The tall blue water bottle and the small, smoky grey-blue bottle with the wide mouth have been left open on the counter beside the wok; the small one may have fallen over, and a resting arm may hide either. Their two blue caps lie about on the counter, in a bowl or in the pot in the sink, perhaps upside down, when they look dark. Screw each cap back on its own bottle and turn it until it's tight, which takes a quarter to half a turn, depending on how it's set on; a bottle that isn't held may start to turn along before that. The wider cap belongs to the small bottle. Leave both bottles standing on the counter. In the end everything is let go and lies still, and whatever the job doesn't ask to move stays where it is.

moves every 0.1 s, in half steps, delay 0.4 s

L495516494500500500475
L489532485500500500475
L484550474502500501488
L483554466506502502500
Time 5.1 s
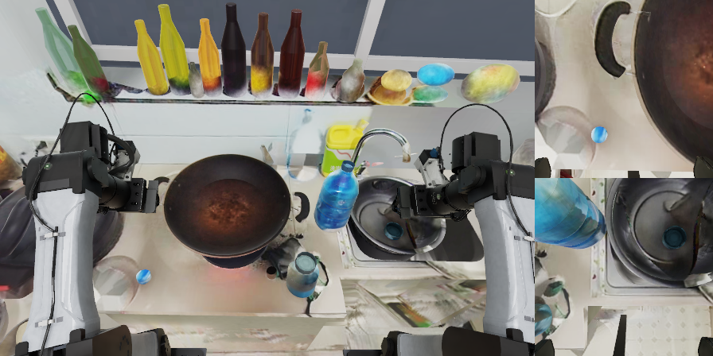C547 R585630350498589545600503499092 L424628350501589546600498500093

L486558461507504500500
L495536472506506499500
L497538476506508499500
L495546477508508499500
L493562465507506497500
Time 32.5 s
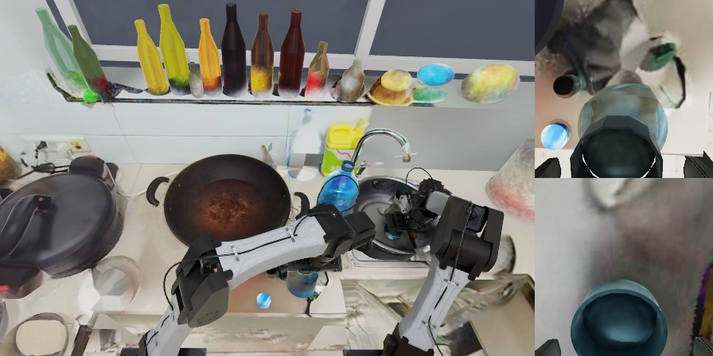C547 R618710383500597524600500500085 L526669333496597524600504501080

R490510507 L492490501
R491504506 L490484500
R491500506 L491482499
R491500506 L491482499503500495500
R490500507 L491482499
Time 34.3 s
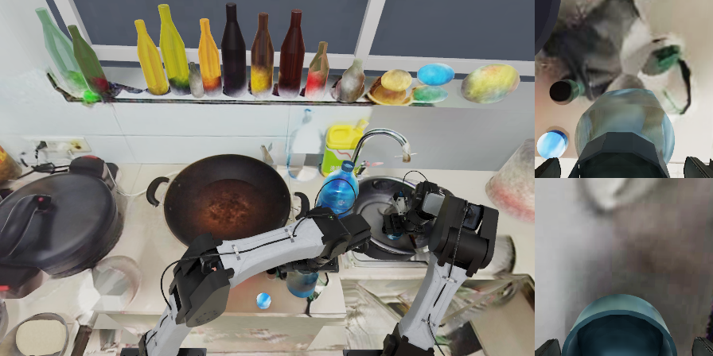C547 R617714384500597524600500501085 L525672334497597524600504500080

hold
hold
hold
hold
hold
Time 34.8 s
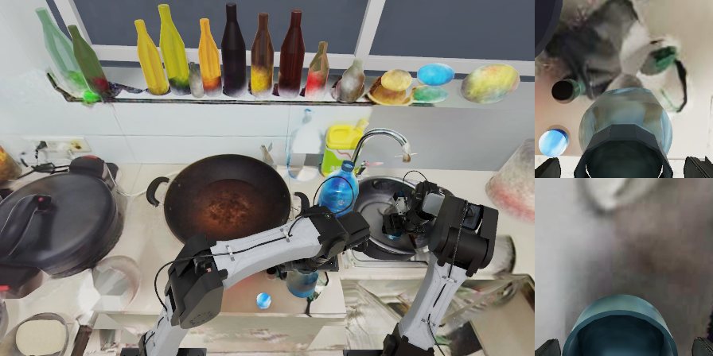C547 R617714384500597524600500500085 L525670333498597525600502500080

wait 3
R502498501502500501460 L500500500500500500460
R502498501502500501460 L500500500500500500460
R500498503502500501460 L500500500500500500460
R500498503502500501460 L500500500500500500460
R500498503502500501460 L500500500500500500460
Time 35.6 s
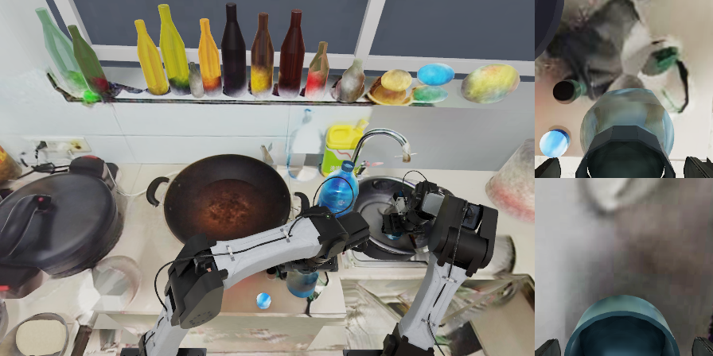C547 R617714384500597524600500500074 L524670333498597525600502500070

R500498503502500501460 L500500500500500500460
hold
hold
hold
hold
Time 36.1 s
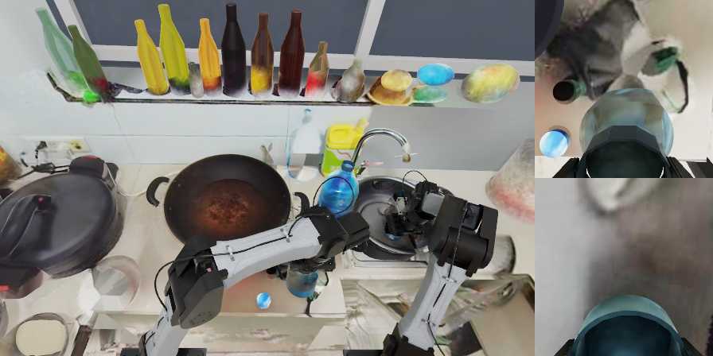C547 R617714384500597524600501500060 L524670333498597525600502500055

R500480500 L500482500
R500464497 L500466500
R487426491504498505490 L479442485
R478386487509496509490 L461424472501500496490
R466374486518494513490 L442430464499500494490
R454378492527492517490 L430444460499500494490
R440402477525490523490 L426470460
R451444472515492520490 L450490470
R448450470514492522490 L450496474494500501490
R442444468517492524490 L441498473494500498490
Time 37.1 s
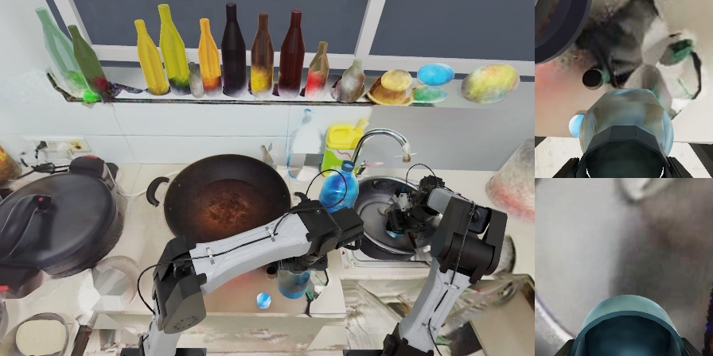C547 R613705381494597522600506501060 L518662330496597524600504500055

R432430461520492527490 L426496470494502498490
R450440474518494520490 L452490481496502495490
R445442473517494522490 L454494485497502493490
R438446466516494526490 L443504484495502497490
R427438458519494528490 L426506480494502498490
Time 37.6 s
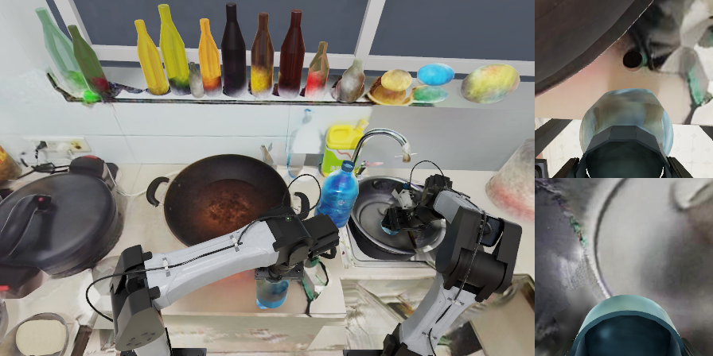C547 R603692377479592533598520506060 L501659323494597523600506500055

R444444472517496522490 L452500485495502497490
R441444473518496523490 L452502488496504495490
R433448467518496527490 L442510488495504497490
R422440457520496531490 L426512487496504499490
R439448472518496523490 L455504490497504498490
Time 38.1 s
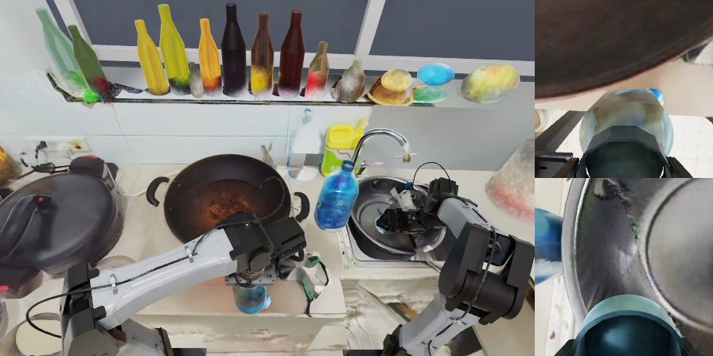C547 R593683372467585542594531511060 L487658320496597523600504501055

R439448472517496524490 L456506493497506498490
R431452466516496526490 L443514494496506499490
R420446458518496530490 L426514497497504498490
R440454467515496523490 L453506496497506498490
R440456467513496526490 L457506502497510498490
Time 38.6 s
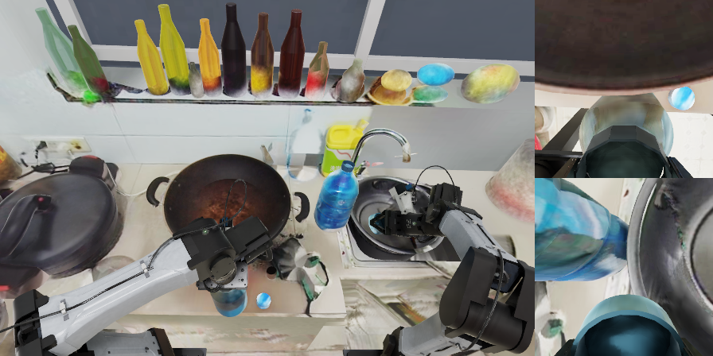C547 R583674367456575550589542516060 L474659319498597523600502502055

R433458463514494529490 L448510505496510499490
R419450455515492530490 L429510506497508500490
R439458464511494525490 L458504504497512500490
R439460464509494526490 L461504509496514499490
R433462463509492529490 L454504516494514501490
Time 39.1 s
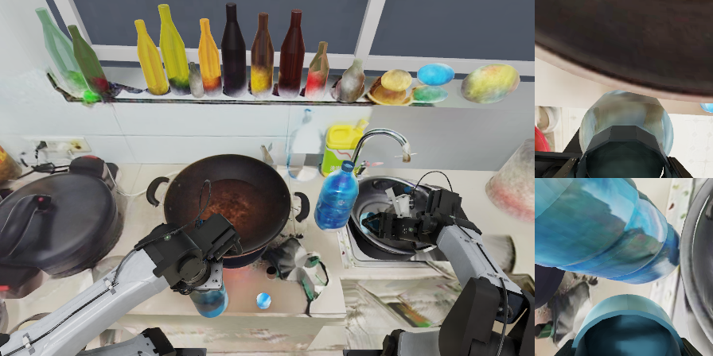C547 R572666362446562556583552523060 L460661319498597523600501504055

R424454456512490531490 L438502522494512501490
R421446456511488533490 L439502528496516499490
R421448459507486535490 L439502530497518498490
R422450462505486535490 L442504533495522497490
R428450463503486534490 L442508533496522495490
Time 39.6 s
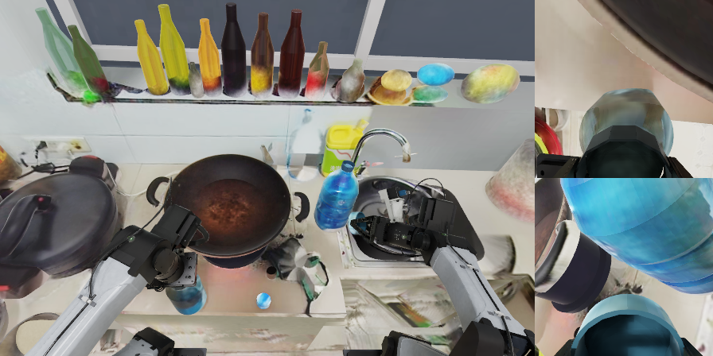C547 R560658357435547560574559533060 L445662321496597523600502508055

R431450466500486532490 L440508536497522493490
R435448471498486530490 L439504538501522491490
R457470477494492523490 L466500530501522491490
R461470479494492523490 L476496530506522492490
R457460482501492523490 L475492531509518491490
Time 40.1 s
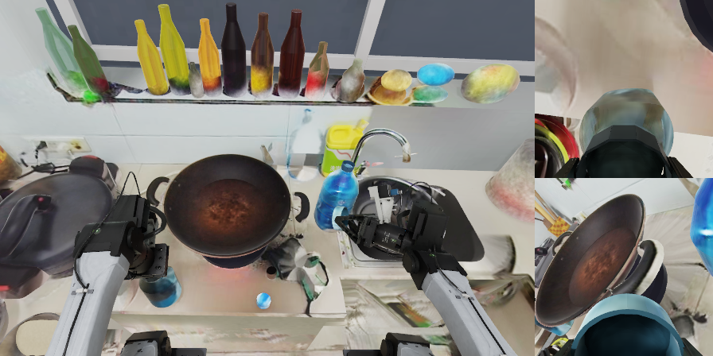C547 R544645353422526558558564550060 L428663326494597522599504510055

R448448480504490525490 L464492533510512493490
R468472487496496519490 L479490529507512493490
R471472492493498520490 L496486527509512494490
R466462496497496522490 L506482526510510493490
R459454495500494524490 L506482526510506493490
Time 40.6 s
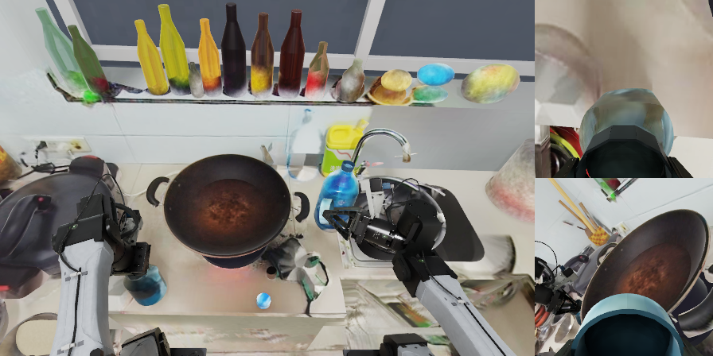C547 R532632350414508550541568561060 L417666328497598520600502505055

R460450498498494528490 L504482525509504494490
R460442498501494530490 L504482525507504493490
R467446501498496528490 L504482525507504493490
R473450503496498527490 L504482525509504494490
R478448504499498526490 L504482525509504494490
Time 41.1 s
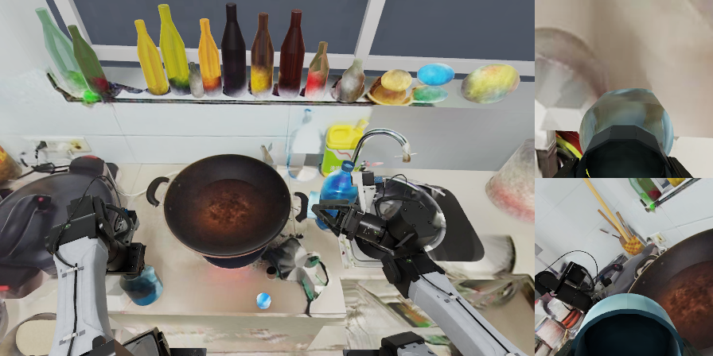C547 R523622346409492541525568569060 L415667329498598521600502502055

R482448504500500524490 L504482525509504494490
R485456507499500522490 L504482525509502494490
R491460506500502517490 L504482525509502494490
R494464505500502517490 L504482525507502493490
R497466505501502516490 L505482523507502493490
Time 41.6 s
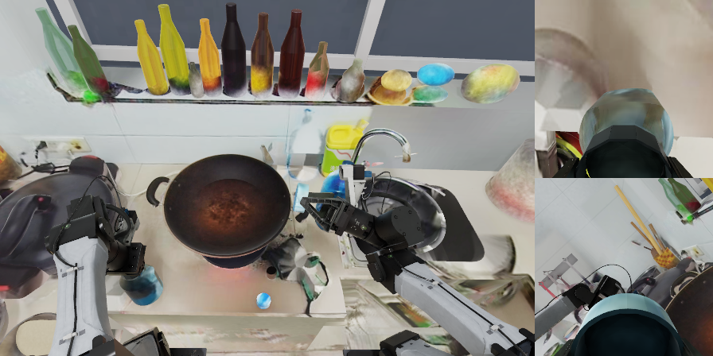C547 R515613345409476533508569572060 L415667329498598521600502501055

R495468507501502516490 L504482525507502493490
R497470505502502514490 L504482525507502493490
R495468504502502514490 L504482525507502493490
R498470503501504513490 L504482525509502494490
R501476506500506510490 L505482523509502494490
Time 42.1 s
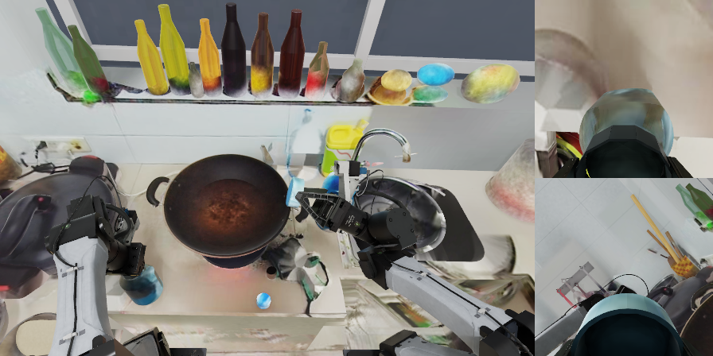C547 R512609344410468529499568573060 L415667329498598521600502501055

R505478506500506507490 L504486518506502495490
R507480505501506506490 L503486517506502495490
R507480505504506505490 L503486517505502496490
R507482505504506505490 L503486517505502496490
R507482505504506505490 L503488517505502496490
